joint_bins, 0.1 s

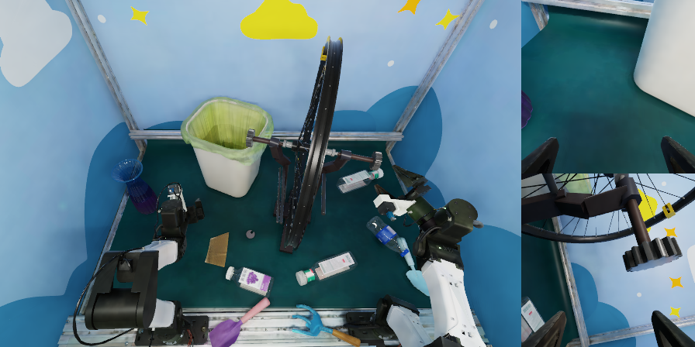R joints -23 50 35 19 -50 -72, 315 -299 314, 89 45 2, 10 -24 97, 78. L joints 0 83 24 32 -3 -9, 380 317 82, 88 7 -47, 13 -99 10, 90. Camera -101 86 870, 61 -4 -79, -3 -100 3

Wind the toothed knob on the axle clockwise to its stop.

126 128 136 119 117 112 218 128 128 128 128 128 128 255
